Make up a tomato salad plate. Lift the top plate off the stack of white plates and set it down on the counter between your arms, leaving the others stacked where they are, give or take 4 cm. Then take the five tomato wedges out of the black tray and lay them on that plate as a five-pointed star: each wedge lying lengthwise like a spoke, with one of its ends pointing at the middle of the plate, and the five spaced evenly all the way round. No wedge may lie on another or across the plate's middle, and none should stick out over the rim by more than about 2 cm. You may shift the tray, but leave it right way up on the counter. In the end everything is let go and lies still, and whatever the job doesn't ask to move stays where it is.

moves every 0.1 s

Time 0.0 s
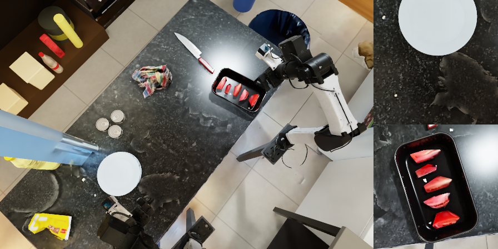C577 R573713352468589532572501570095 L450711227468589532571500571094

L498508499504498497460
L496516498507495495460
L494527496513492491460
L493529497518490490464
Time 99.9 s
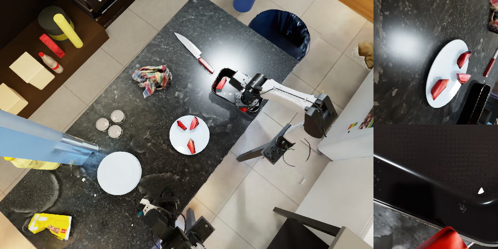C577 R564769336502600499600498503028 L479747244495564577492423564019

R469494483501473501500
R469495483501473501500
R470495482501473501500
R469494483501473502500
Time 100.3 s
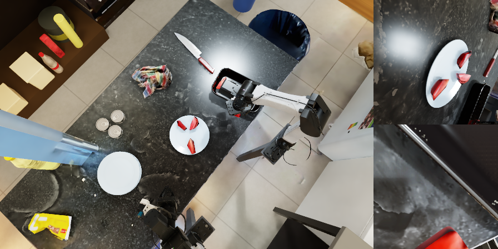C577 R555769330502600499595498530028 L479747244495564577492423564019

R468494483501473502500
R468494483501473502500
R468494481501473502500
R469494481501473501500
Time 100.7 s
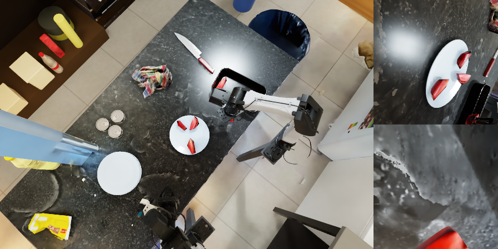C577 R545769323502600500584499555028 L479747244495564577492423564019

R469494481501473501500
R469494481501472501500
R469495481501472501500
R470495481501472501500
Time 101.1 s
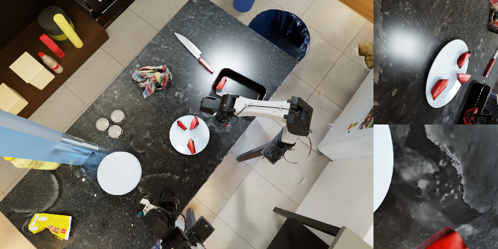C577 R536769316501600500566499575028 L479747244495564577492423564019

R469495481501472501500
R470495481501472501500
R470494480500472501500
R470495480500472501500
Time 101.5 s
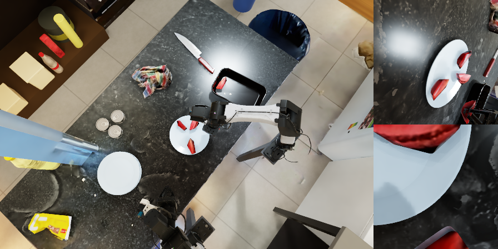C577 R526770310501600500543500590028 L479747244495564577492423564019

R470496480500472500500
R473504481501473500500
R478510483501476500500
R483512487500480500500
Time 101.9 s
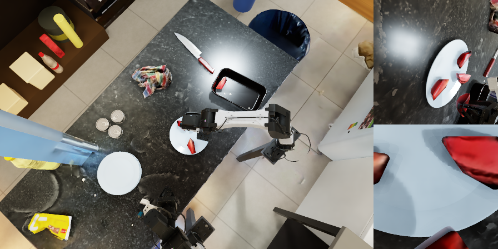C577 R519773304503600500520500598028 L479747244495564577492423564019

R486512494501487502500
R487509498501492504500
R490508499501496504500
R493510499501497503500
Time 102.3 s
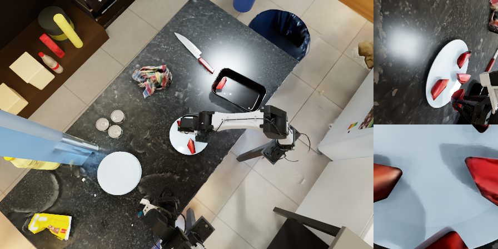C577 R517776303501600500513500599028 L479747244495564577492423564019

R495508499
R496508499
R496509499
R497510499
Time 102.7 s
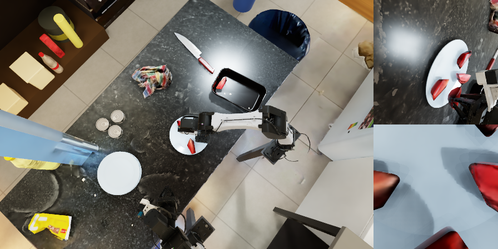C577 R517779303501600500513500599028 L479747244495564577492423564019

R496510499
R496507499
R496504499
R496501499
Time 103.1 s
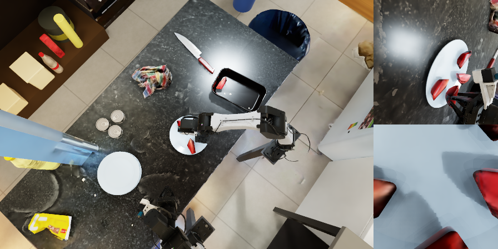C577 R517781303500600500513500599028 L479747244495564577492423564019

R497501499
R498501499
hold
hold
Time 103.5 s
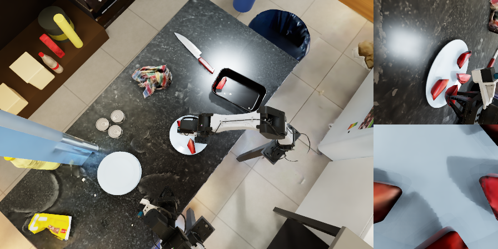C577 R516781302500600500511500599028 L479747244495564577492423564019

hold
hold
R500500500500500500515
R500500500500500500515
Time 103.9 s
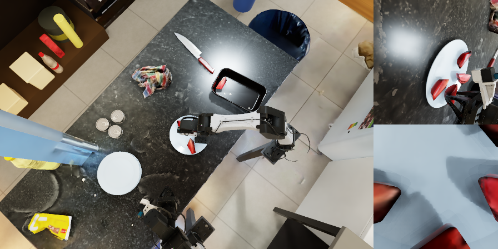C577 R516781303500600501511499599038 L479747244495564577492423564019

R500500500500500500510
hold
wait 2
R500491500
R500482500
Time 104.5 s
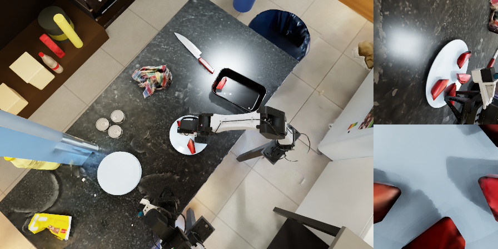C577 R516781303500600501511499599043 L479747244495564577492423564019

R502463504500499500500
R502446508500497500500
R510452521500492500500
R518462533500487500500
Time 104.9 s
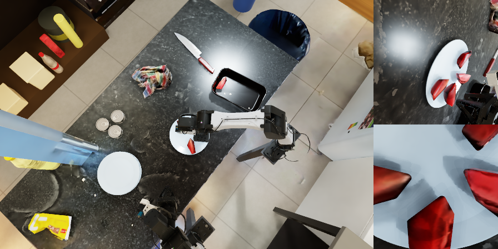C577 R515771305500600501505499600043 L479747244495564577492423564019

R525475539500486499500
R525482542500484500500
R525487540500481500500
R522488536499480501500
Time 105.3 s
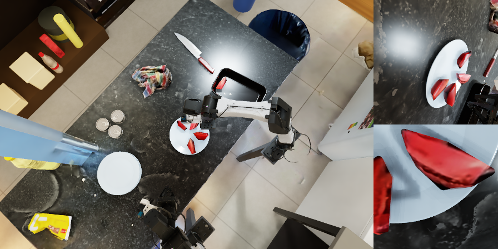C577 R521769316502600500494500600043 L479747244495564577492423564019

R520488538500480502500
R520487539500479503500
R519487536500480503500
R518487538500480503500
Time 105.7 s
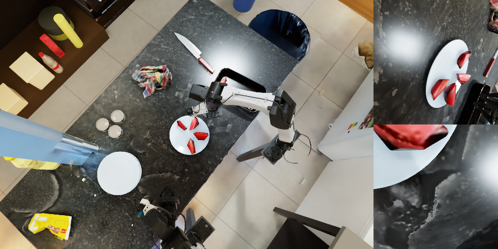C577 R528770331503600499475501597043 L479747244495564577492423564019

R518488538500479503500
R517488536500480503500
R517488538501480503500
R516489539501479504500
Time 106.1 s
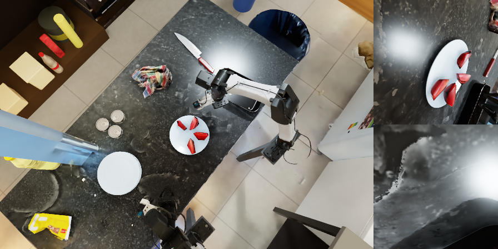C577 R534769342503600499459502591043 L479747244495564577492423564019

R514489538501480503500
R514490540501480503500
R514492541500479503500
R516496537499480501500
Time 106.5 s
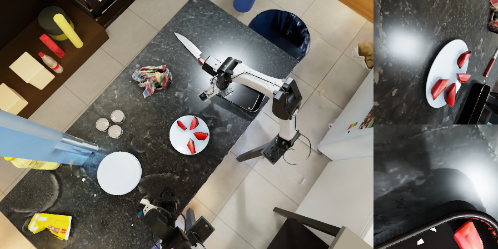C577 R539767356499600501444499583043 L479747244495564577492423564019

R518499535498480500500
R516498530498481499500
R514497526498483500500
R513497521498486500500
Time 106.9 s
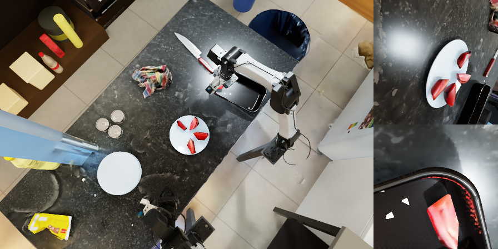C577 R543768367499600501431499572043 L479747244495564577492423564019

R511497514498489499500
R509497510498491499500
R508497509498493499500
R509497509498494500500
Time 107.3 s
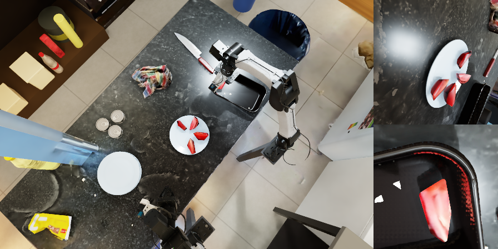C577 R544768371499600501425499566043 L479747244495564577492423564019

R510497509498496500500
R509497508498496500500
R507497507497496500500
R507497507497496499500
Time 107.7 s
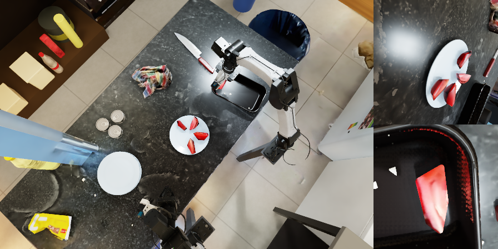C577 R546768374499600501422499562043 L479747244495564577492423564019

R507497505497497499500
R507497501
R506497499
R505497498
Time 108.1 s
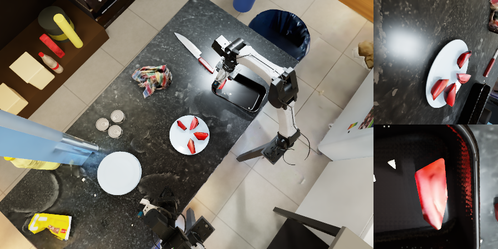C577 R546768375500600500420499560043 L479747244495564577492423564019

R505497499
R505497499
R504497499
R502498498
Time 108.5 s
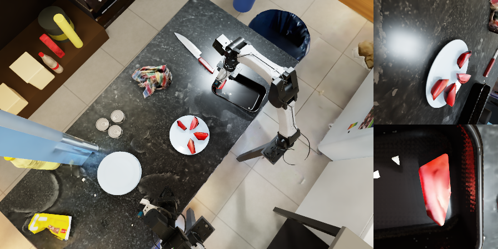C577 R548767375500600500420501560043 L479747244495564577492423564019

R500500498
R499500498
R498500499
R498500499
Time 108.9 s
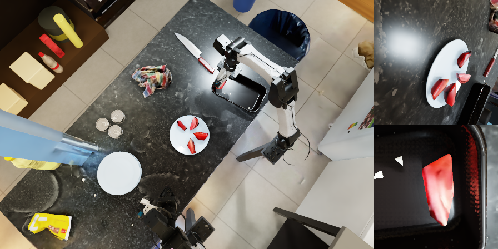C577 R548767375501600499420501561043 L479747244495564577492423564019

hold
hold
hold
hold
R496509495501498501500
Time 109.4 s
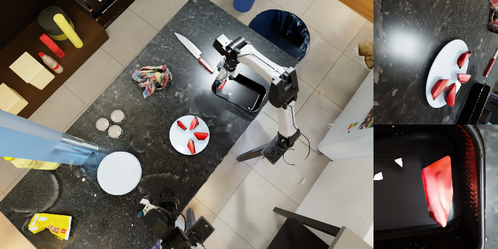C577 R548768375500600498420501561043 L479747244495564577492423564019

R492519489501496501500
R492527488501496501500
R490524492502496502500
R489513499504497503500
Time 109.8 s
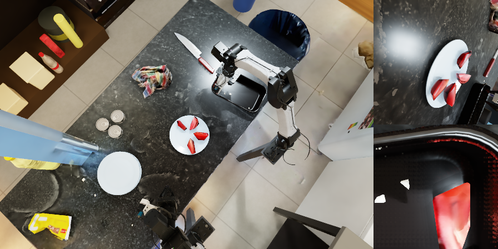C577 R548776371502600496419504559043 L479747244495564577492423564019

R491511502504498503500
R494512502503499502500
R496514500
R496511499
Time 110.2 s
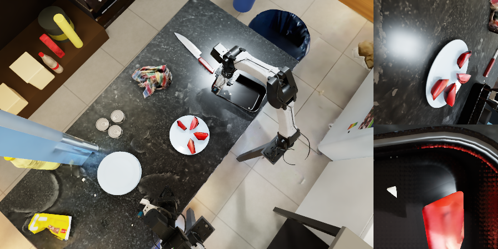C577 R546779372500600498419501559043 L479747244495564577492423564019

R497511499
R497512498
R498514497
R498515497
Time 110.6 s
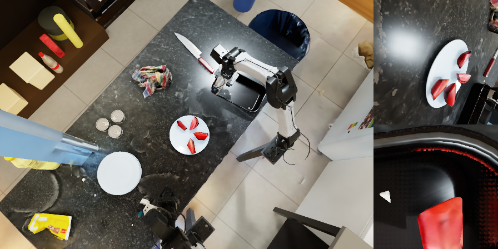C577 R546781372499600499419500559043 L479747244495564577492423564019

R498515497
R498512498
R498508498
R498506497
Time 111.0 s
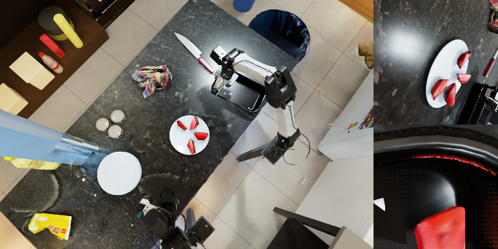C577 R546784373499600499419500559043 L479747244495564577492423564019

R499505497
R499505496
R499504496
R499503497
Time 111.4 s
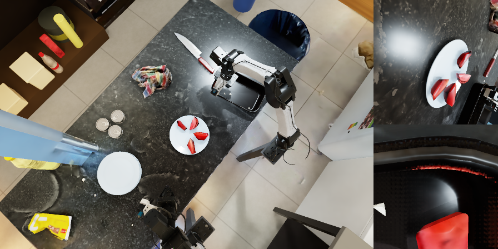C577 R546785372499600498419500558043 L479747244495564577492423564019

R499502499
hold
hold
hold
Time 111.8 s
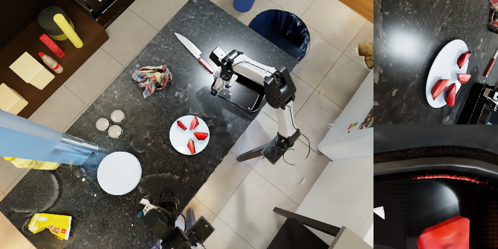C577 R545785372499600499418500558043 L479747244495564577492423564019

hold
R501500500500500500495
R501500500500500500495
R501500500500500500493
R501500500500500500493
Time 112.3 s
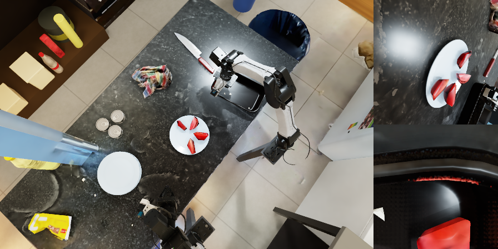C577 R545785372499600499418500558035 L479747244495564577492423564019

R501499500500500500493
R501499500500500500493
R501499500500500500493
R501499500500500500493
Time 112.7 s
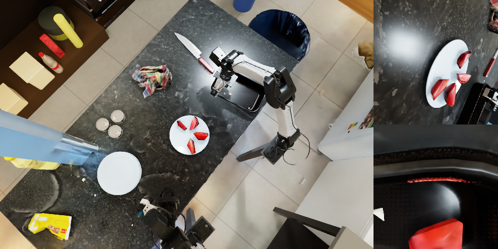C577 R545785372499600499418500558025 L479747244495564577492423564019

R501499500500500500493
R501499500500500500493
R501499500500500500493
R500499500500500500495
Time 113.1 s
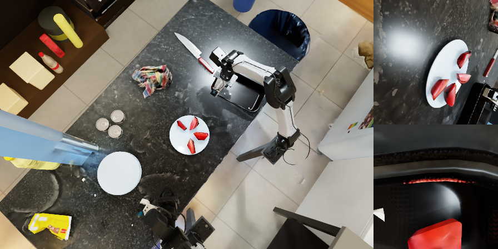C577 R546785372499600499418500558022 L479747244495564577492423564019

R500499500500500500495
R500499500500500500506
hold
R500489500
R500479500
R497458497
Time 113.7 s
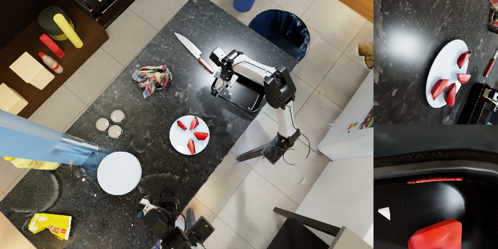C577 R546784371500600497418502558022 L479747244495564577492423564019

R493439495501501501500
R484443484502503502500
R478456470501506501500
R475471460500508500500
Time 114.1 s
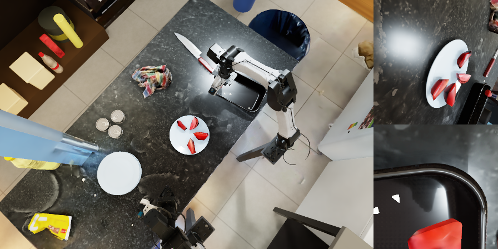C577 R541772367500600498419501558022 L479747244495564577492423564019

R480481471500508500500
R480484475501509502500
R477484475502511503500
R472484471502512504500
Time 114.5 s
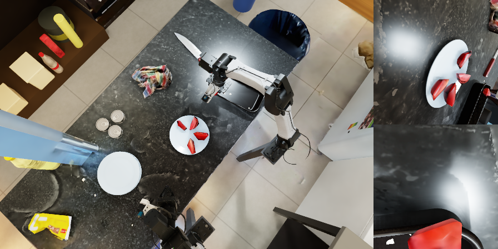C577 R535772357502600497422504563022 L479747244495564577492423564019

R476485475502509504500
R474485473502509504500
R473485473502511504500
R469485469502512504500
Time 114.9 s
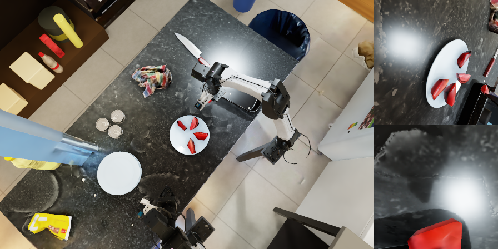C577 R528771348502600497426503567022 L479747244495564577492423564019

R474485476502510505500
R473488474502510504500
R474492473501511503500
R469492470501512503500
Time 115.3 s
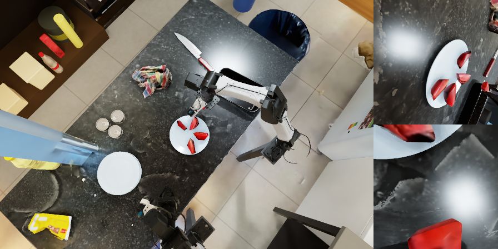C577 R520769339499600499431500572022 L479747244495564577492423564019

R473495476500510503500
R474499473500510501500
R475501472499511501500
R470499468499512501500
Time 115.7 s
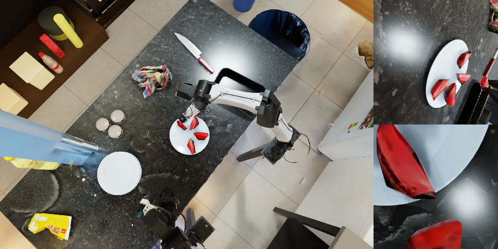C577 R512768330499600500436499577022 L479747244495564577492423564019

R475499474500510501500
R475499472500510501500
R476499471499511501500
R471499468499511501500
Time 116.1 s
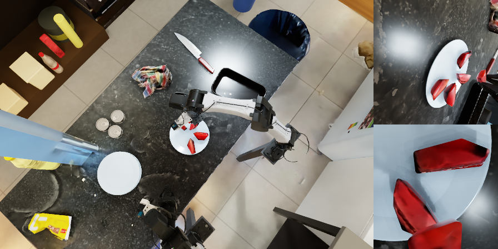C577 R505768322498600500440499580022 L479747244495564577492423564019

R477499473500509501500
R478500471499509501500
R478500471499511501500
R471500468500512503500
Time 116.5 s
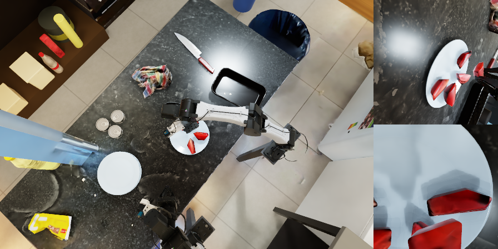C577 R496768312496600500447498584022 L479747244495564577492423564019

R477501472500509503500
R481507472499509502500
R483511476499509502500
R479513478500509503500
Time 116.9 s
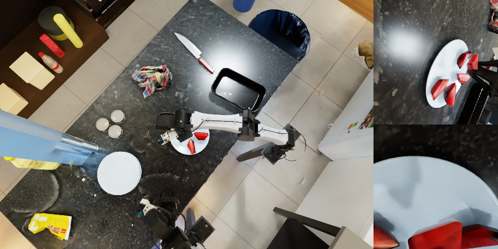C577 R490771303494600500452497588022 L479747244495564577492423564019

R481513480500508503500
R485514486500506502500
R491513493500505500500
R494513499500504500500
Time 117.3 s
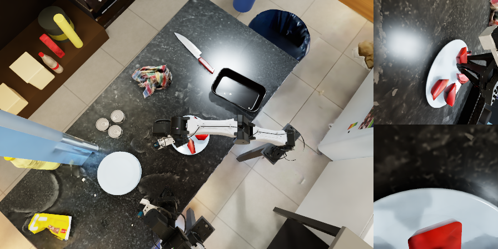C577 R487775298495600500455497589022 L479747244495564577492423564019

R495512500500503500500
R496509501
R494509501
R494512501500502500500
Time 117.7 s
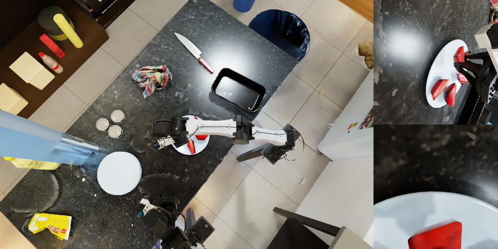C577 R487777298496600500456498590022 L479747244495564577492423564019

R495515500
R495515500
R495509500
R493504501500502502500
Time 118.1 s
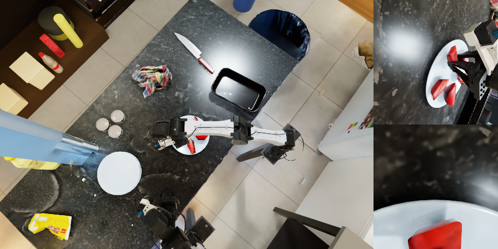C577 R488781298499600500456500590022 L479747244495564577492423564019

R491500501500502503500
R492500501500502503500
R494500500
R495501500
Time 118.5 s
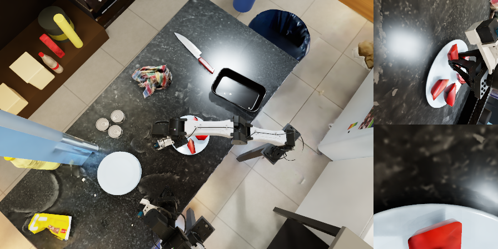C577 R487781299498600500456499590022 L479747244495564577492423564019

R496501500
R497501500
R498500500
R498500500
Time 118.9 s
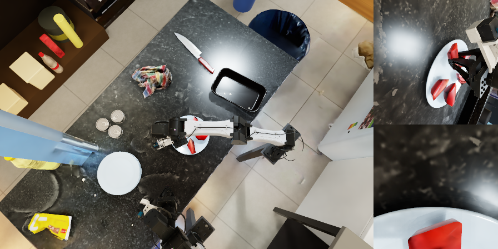C577 R487781299497600500457499590022 L479747244495564577492423564019

R498500500
hold
hold
hold
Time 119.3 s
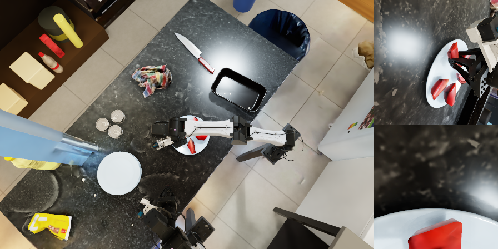C577 R486781299497600500457498590022 L479747244495564577492423564019

hold
hold
R500500500500500500515
R500500500500500500515
R500500500500500500510
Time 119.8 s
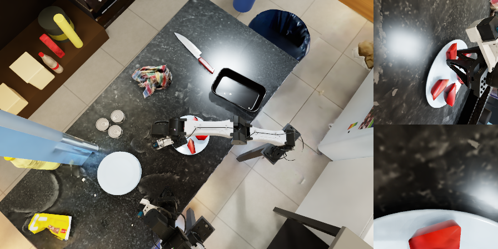C577 R486781299497600500457499590037 L479747244495564577492423564019

hold
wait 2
R500490500500500501500
R499481500500500503500
R505462502501500505500
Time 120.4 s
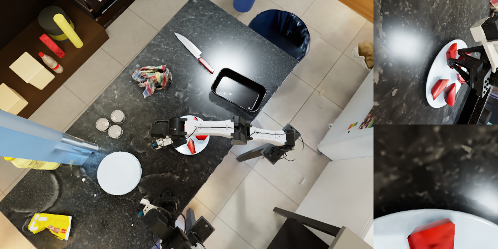C577 R485780299495600500457498590037 L479747244495564577492423564019

R512448504501500506500
R524445511501500503500
R529445517501499503500
R537457522500499499500
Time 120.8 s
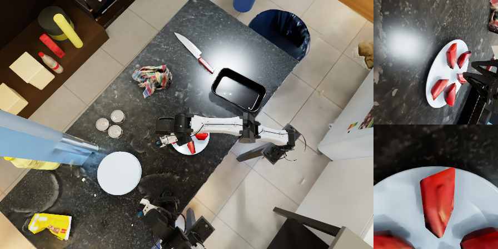C577 R492768300495600500458497591037 L479747244495564577492423564019

R529475519
R529482518
R534483516
R541479518
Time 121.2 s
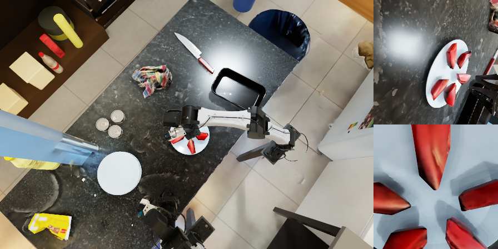C577 R503767306502600500458501591037 L479747244495564577492423564019

R525474514501498505500
R522474517501498506500
R526479517501498505500
R538483519500498502500
